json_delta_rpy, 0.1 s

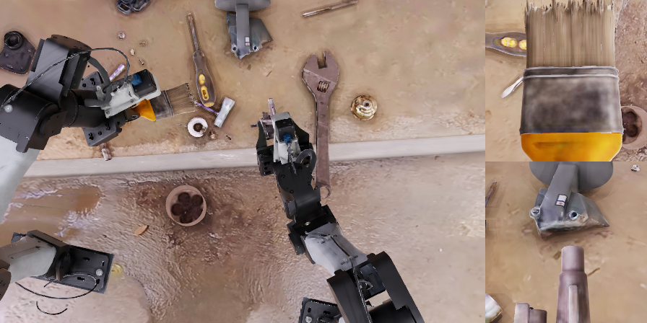R 350 -67 332, 85 42 -32, 44 -90 -1, 54. L 281 172 493, 29 -47 -84, -85 -53 1, 19. Camera 74 -63 1467, 17 4 -99, 21 -98 0

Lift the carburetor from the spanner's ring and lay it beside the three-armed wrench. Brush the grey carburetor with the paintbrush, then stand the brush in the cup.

{"right": {"position": {"x": -1.0, "y": 7.9, "z": 0.3}, "rotation": {"roll": 0.3, "pitch": 2.3, "yaw": 0.4}, "grip": 0.15}, "left": {"position": {"x": -3.2, "y": 14.1, "z": -1.3}, "rotation": {"roll": -0.1, "pitch": -0.2, "yaw": 1.2}, "grip": 0.00}}
